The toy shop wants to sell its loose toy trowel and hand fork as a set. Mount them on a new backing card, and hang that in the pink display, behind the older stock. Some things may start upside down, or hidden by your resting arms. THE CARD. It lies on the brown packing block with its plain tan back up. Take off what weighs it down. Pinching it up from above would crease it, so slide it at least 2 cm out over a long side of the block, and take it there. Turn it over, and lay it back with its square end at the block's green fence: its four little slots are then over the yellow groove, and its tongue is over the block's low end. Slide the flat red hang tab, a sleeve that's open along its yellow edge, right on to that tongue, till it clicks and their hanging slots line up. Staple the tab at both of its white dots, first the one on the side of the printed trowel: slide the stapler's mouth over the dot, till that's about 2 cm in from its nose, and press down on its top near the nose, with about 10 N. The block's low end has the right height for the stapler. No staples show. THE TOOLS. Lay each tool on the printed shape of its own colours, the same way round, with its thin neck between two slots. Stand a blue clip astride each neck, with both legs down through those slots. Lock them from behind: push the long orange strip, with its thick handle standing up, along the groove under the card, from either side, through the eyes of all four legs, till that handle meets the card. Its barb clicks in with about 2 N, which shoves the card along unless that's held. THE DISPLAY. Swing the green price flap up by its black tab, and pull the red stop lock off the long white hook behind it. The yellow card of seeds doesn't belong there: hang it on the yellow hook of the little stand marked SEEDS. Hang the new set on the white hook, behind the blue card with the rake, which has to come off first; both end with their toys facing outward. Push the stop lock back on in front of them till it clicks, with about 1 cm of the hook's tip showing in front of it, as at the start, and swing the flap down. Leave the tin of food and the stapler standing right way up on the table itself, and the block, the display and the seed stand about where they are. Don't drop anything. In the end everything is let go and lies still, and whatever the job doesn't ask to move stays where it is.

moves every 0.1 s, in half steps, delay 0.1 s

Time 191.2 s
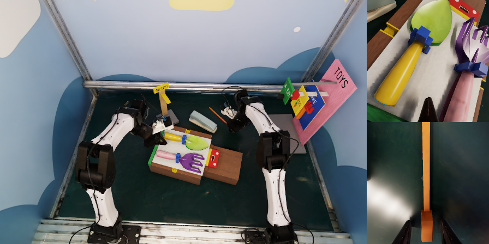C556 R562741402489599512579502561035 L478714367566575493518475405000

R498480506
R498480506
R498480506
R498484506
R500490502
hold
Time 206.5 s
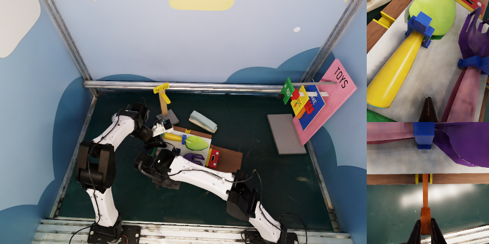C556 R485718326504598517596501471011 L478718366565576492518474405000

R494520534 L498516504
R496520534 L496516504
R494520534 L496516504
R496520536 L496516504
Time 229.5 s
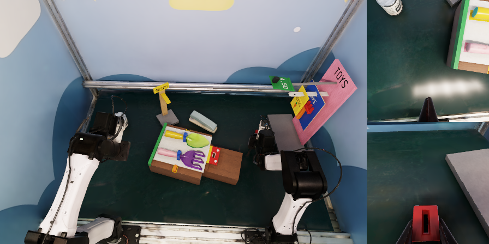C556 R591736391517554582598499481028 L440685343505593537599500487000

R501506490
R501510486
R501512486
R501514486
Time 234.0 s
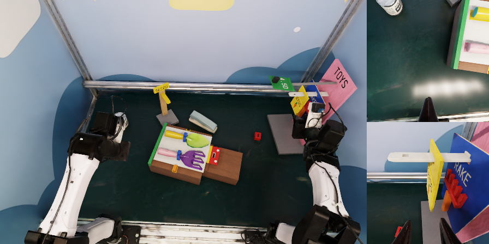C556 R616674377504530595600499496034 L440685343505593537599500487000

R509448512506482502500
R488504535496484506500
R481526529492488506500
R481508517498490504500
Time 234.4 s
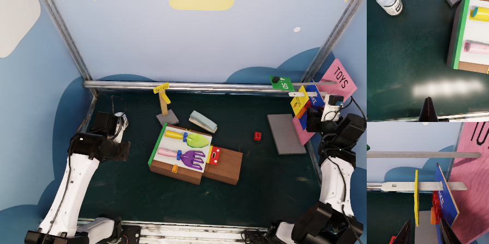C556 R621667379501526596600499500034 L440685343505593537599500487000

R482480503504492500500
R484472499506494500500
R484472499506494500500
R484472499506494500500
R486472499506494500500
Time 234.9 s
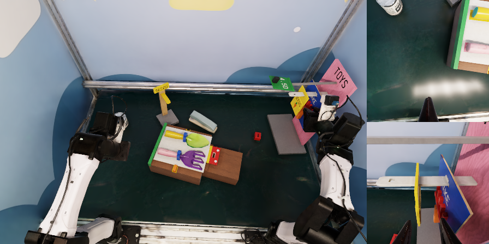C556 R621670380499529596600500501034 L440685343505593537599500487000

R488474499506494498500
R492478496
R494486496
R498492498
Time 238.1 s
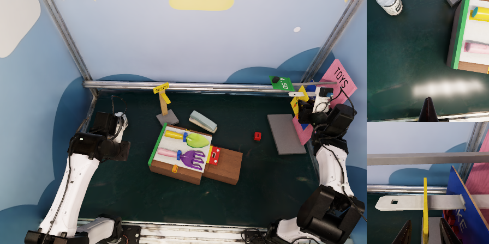C556 R618668389496526597600503504034 L440685343505593537599500487000

hold
hold
hold
R498504500
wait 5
R500502500498500500466 L520500507510518495500
R500504500498500500466 L539500514518534493500
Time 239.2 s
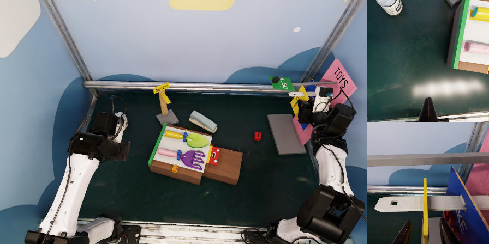C556 R618668390496526597600503504024 L440685343505593537599500486000

R500504500498500500486 L576470532548566489500
L605434553573592486500
L621410554591604483540
L625400550597608483540
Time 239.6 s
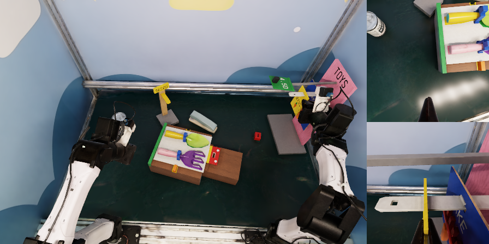C556 R618668390496526597600503504003 L449685345521585548591501459007

R478504493 L620404540595606485531
R455506486498500502498 L618402532595604485507
R435506483498502502498 L616406526593602483500
R423506482498504504498 L613410518591602481500
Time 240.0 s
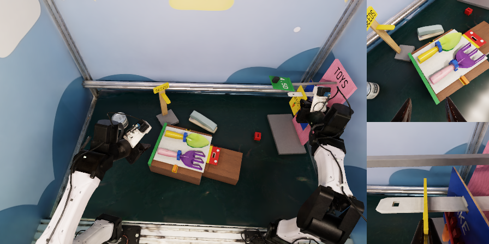C556 R615668390496525597600502503003 L465677350553562558563517424045

R417506484498502504498 L609402514593604481500
R421508484 L605396511595602483500
R411494475514486491498 L600408503591602481500
R398478463529468478498 L596414493589602479500
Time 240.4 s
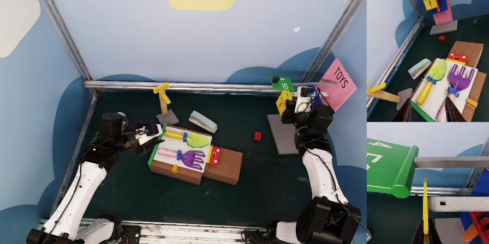C556 R599668389493525597600502506003 L480670354582539542525541412045

R375458440552440461498 L594412499593598479500
R348428424575418446498 L590414503597594479500
R335428413581408444498 L591422509579582480500
R333438405581408444498 L589436511557570481500
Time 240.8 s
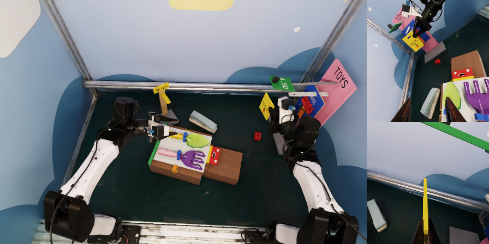C556 R581670382470513594594485532003 L494664359596523513493569428045

R341464406573410446498 L580448494537546486500
R349488408565412448498 L569462476522526491500
R355476411571416450498 L540470470512514493500
R359466417575418450498 L519468483512508493500
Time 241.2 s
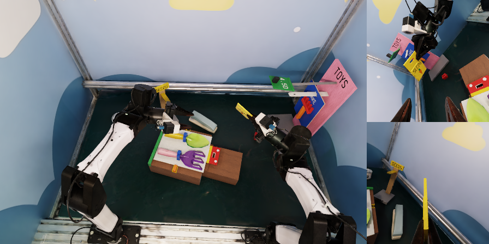C556 R556665371432497573565451558003 L507660360598519494482580443045

R372476427562426459498 L504472496508502494500
R385478438548434465498 L498474500508500494500
R411480453537452474498 L498474498506500496500
R434488465525464481498 L498476498506500496500
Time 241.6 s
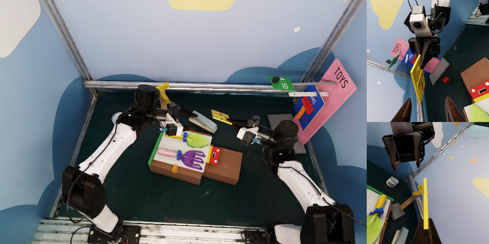C556 R535660361409495541530423557003 L509659359598517493481582445045

R465500480513480487498 L498480496
R485508489504490492498 L498480496
R498512492498494496498 L498482496
R500510494 L498484496
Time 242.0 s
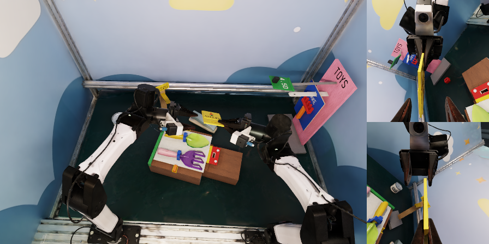C556 R529658358405497531520417551003 L509658359598517493482582446045

R500508494 L498488496
R500508496 L498492498
R500506496 L500496498
R502504498
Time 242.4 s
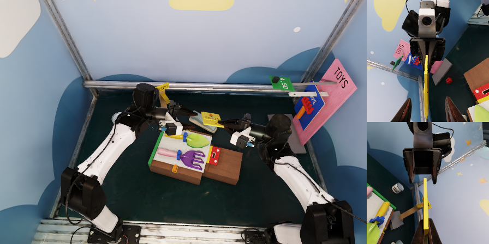C556 R529659358405498530518417552003 L509656358598516493483583447045

hold
hold
hold
hold
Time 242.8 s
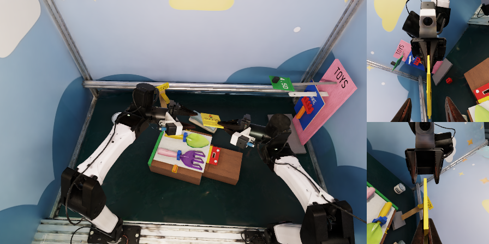C556 R528660357404498529518417554003 L509656358598516493483583447045

hold
L514502501498502498500
L528504503496502496500
L542510502494502496500
L552522501492502498500
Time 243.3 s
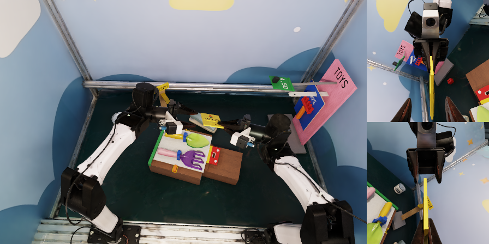C556 R528660357404499529518417554003 L510654359599514493484584448045

L554532505492500500500
L551540513490496503500
L535542518490494505500
L523542519490494505500
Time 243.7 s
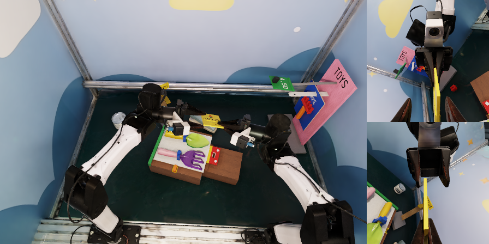C556 R528660357404499529518417554003 L517653356599512490485584448045

L515540517492494504500
L513542515492496506500
L513544515492496506500
L513544513490496507500
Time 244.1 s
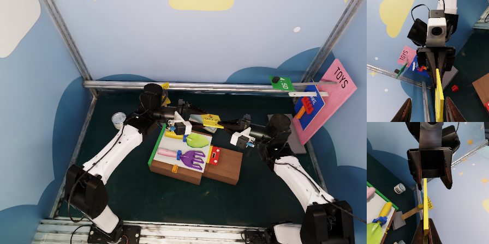C556 R528660357404499529518417554003 L517652357599511491486584448045

L511540511492496506500
L506530508494498504500
L502512504
hold
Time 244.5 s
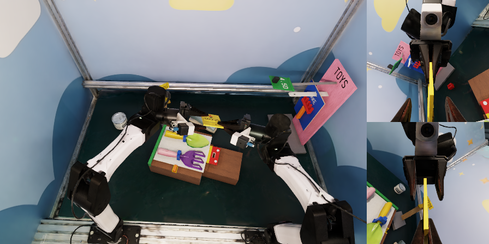C556 R528660357404499529518417554003 L519658359599514493485582445045

hold
L500500498500500500460
L500500498500502500460
L500498498500502500476
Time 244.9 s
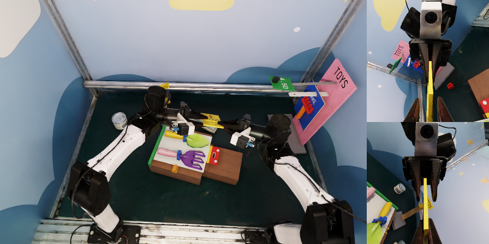C556 R528660357404498529518417554003 L519658359599514493485582445015

L500498498502500500494
L500498498502500500494
L500498498502500500494
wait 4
R500500500500500500524
R500500500500500500524
R500500500500500500516
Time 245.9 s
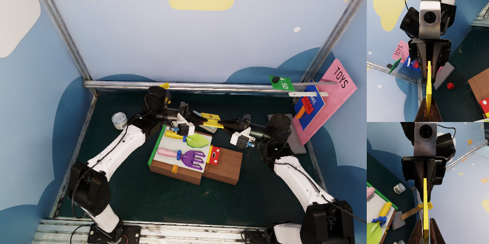C556 R528660357404498529518417554017 L519658359599514493484582445006

hold
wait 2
R525504487
R553508475498502500500
R567512470
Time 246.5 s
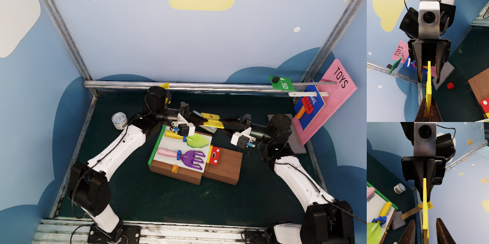C556 R530659357404498530518417553025 L519658359599514493484582446006

R564516469
R526544505504510492500 L484496507492494494494
R498574540511526483500 L473494513483490487494
R476596573523546475500 L460508534469482480494
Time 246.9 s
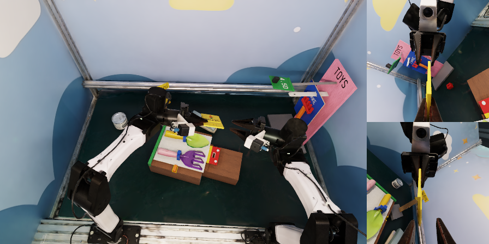C556 R539659355406498534519415549025 L519660359599514493485580443006

R467614600530562468500 L449512559461474474494
R462618610536570468500 L434524578446466469494
R460608608544572468500 L425534588434460465494
R455608589536558470500 L415558603424454464494
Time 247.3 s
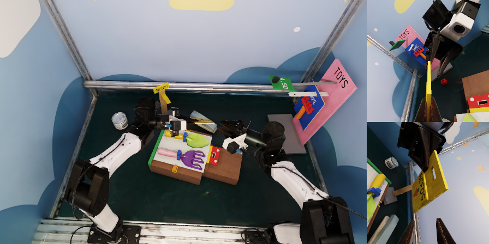C556 R530675366415505553516408534025 L510668366600505505501563423006

R450608569527544473500 L408580613418448464494
R459578554523532479500 L406588613420448466494
R466550544521524483500 L406588609426448468494
R486512531522518491500 L415572595443456473494
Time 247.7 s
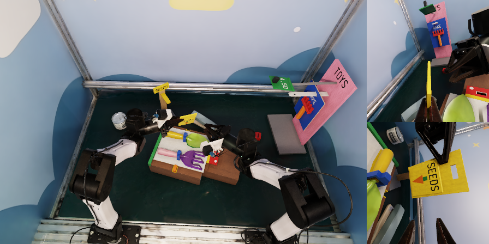C556 R520694375426512566507404526025 L496685381595501531530522407006

R497486524520514495500 L424562582455462478494
R503478516518510499500 L442530573473476483494
R503482510514506499500 L456506570485486487494
R500488506510504499500 L466488570499492490494
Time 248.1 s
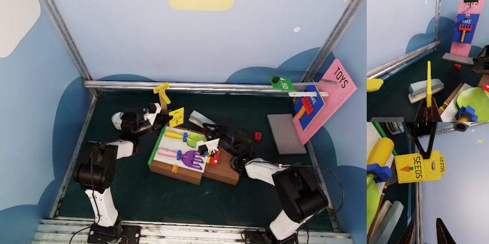C556 R519695378430511571505402521025 L485696393588504547547494412006

R498490504508502500500 L472476570508494494494
R498492502506502500500 L480482545510496495494
R498496502 L489490527508500498494
L495494514506500498494
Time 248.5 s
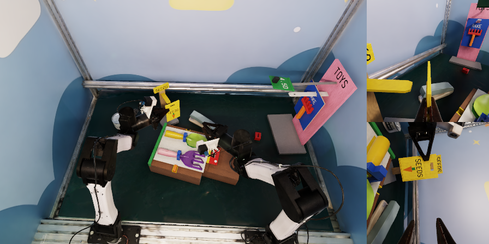C556 R519694379431509572506402518025 L481695401586502551551491414006

L495492512508500500494
L495490512508500500494
L495490512508500500494
L495490510508500500494
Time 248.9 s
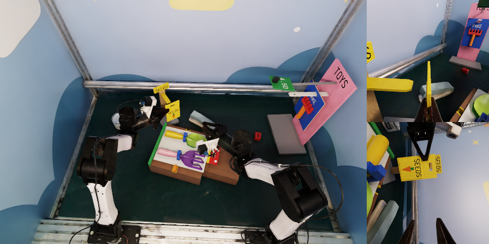C556 R519694379431509572505402517025 L481696402586502551551491414006

L496492506508500500494
L498494502
L500494502
L500496500
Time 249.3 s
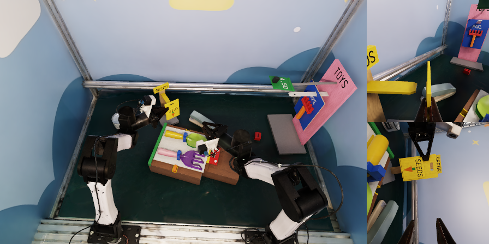C556 R519694379431509572505402517025 L480695403586500551551493414006

hold
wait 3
L494508504
L492510506504500502494
L488514509
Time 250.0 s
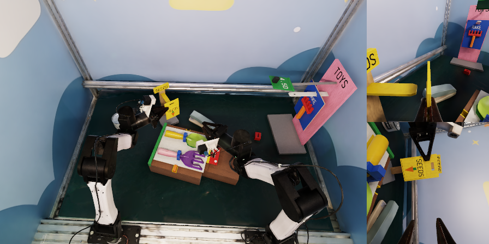C556 R519694379431509572505402517025 L480695403586500551550494414006

L490510507506500502494
L492504508
L493498510
L495498512
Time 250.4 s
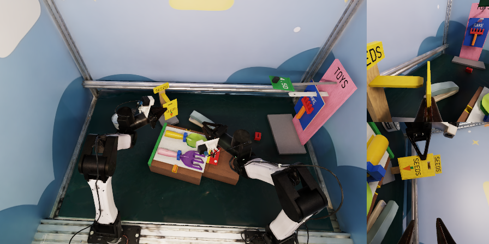C556 R519694379431509572505402517025 L478697404586500551551495414006

L496500508
hold
hold
hold
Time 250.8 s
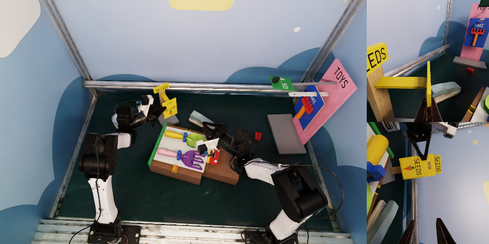C556 R519694379431509572505402517025 L477697406586499551551496414006

hold
L496504508498502500494
L493506514496502500494
L487506521
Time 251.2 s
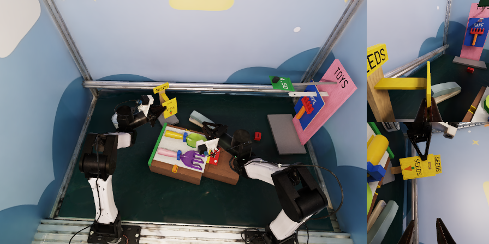C556 R519694379431509572505402517025 L477696406587499550550497413006

L485508521
L489506519
L491506517496500500494
L491506515
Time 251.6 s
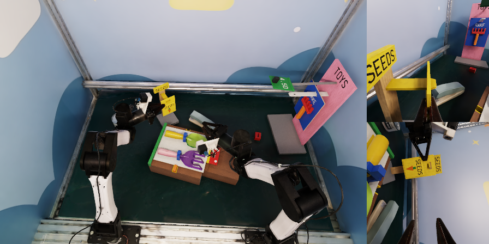C556 R519694379431509572505402517025 L476697409587498550549498413006

L489506517
L487504517
L489504517
L493504510
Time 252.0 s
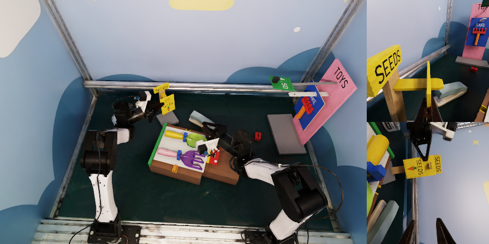C556 R519694379431509572505402517025 L474697412587498549549498413006

L494504506
L496504504
L496504504
L496504504
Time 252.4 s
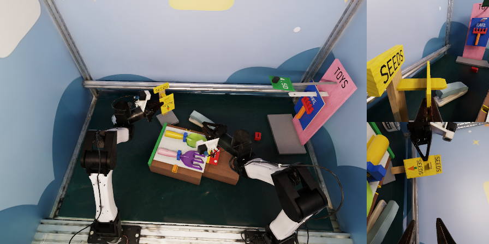C556 R519694379431509572505402517025 L474697412587498549549498413006

L498504502
L498504502
L500504500
hold
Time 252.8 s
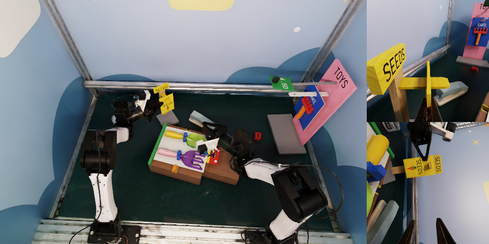C556 R519694379431509572505402517025 L474697413587499549549497413006

hold
hold
hold
R527496489495502512500 L500498500502500500526
R557492479489506525500 L500500500502500500526
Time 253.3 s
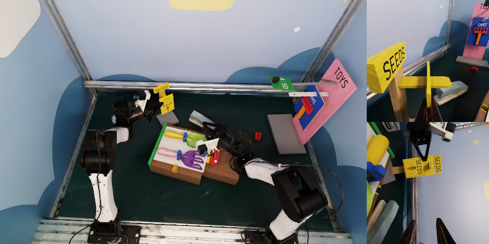C556 R519694379431509572506402518025 L474697413587499549549496413009

R601486471480514545500 L500498500502500500519
R630468467477518561500
R647458468476522571508 L479490481
R650462466474524573508 L460480462506500500500
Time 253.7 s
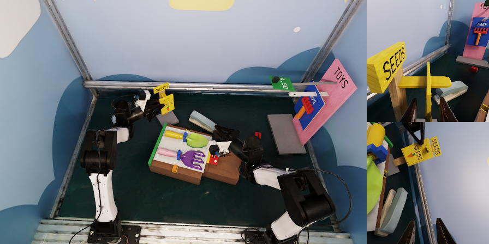C556 R535697376438507578526408530027 L473697413587499549549496413030

R650470464472522572505 L451506439489488511500
R648476462474522567500 L452522422473480521500
R646484462470522568500 L485528409454468534511
R642498462465522566500 L511542403436456541511
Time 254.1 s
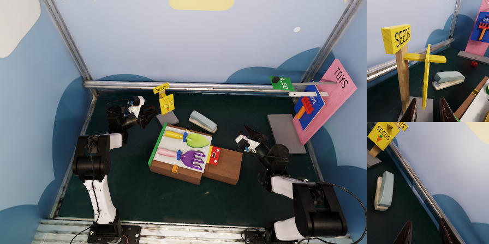C556 R563694373453501588561428533033 L465701405582509556557490418033

R645496468465522566500 L522552391431450552506
R645496472465522566500 L530564376429450560500
R647500472465522566500 L519548373431446562500
R647498472465524564500 L509530371433440558500
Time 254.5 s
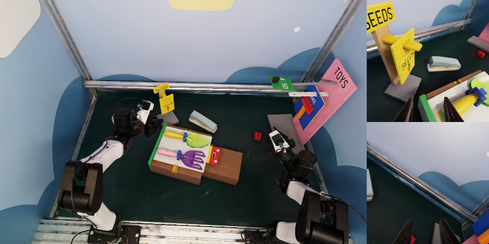C556 R590692370471502596586456527033 L472699389564541565575485435041

R651504474465526564500 L509518365433440554500
R653514472463528566500 L509502365437440549500
R637506485473524555500 L519496375442444545500
R622502500480520545500 L526500382446446543500
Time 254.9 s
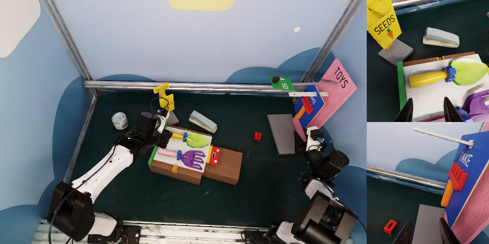C556 R619688367490508599598485511033 L482697370538571559589490455041

R569510524487510529500 L539510408456460536500
R526514543493504514500 L546524427466474532500
R500516532494500506500 L515552451475482525500
R497512518 L490562468483488517500
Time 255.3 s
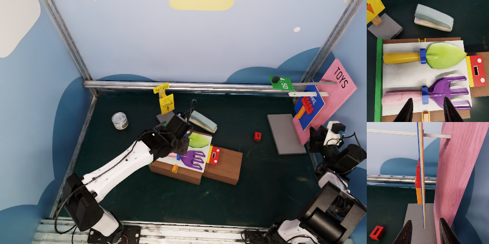C556 R632688371496513599600499504033 L496695357522584549594495467041

R504504502 L475548483491490513500
R506502500 L477536489493492510500
R504504498 L484520495496494506500
R504504498 L486516495496494506500
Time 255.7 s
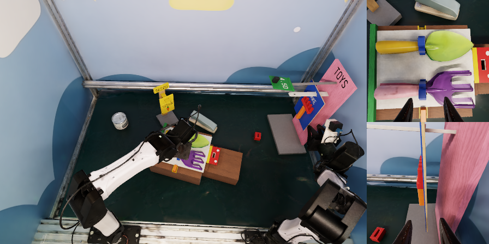C556 R631689373496514599600499504033 L495699354517587546595497470041

R502502498 L486516495496496506500
L486516495498496506500
L488516495498496506500
L490512495498498506500
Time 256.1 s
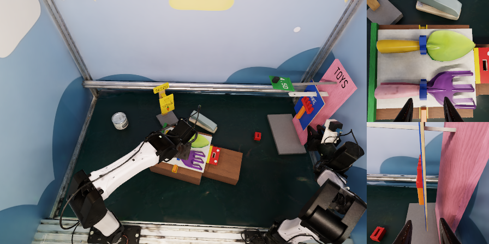C556 R631689373496514599600500504033 L495700354515588546596498471041

L494504496
L498502496
L498502496
L500502496
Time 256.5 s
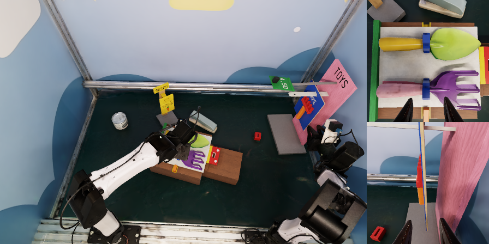C556 R631689373496514599600500504033 L494701354514588546596499472041

hold
hold
hold
hold
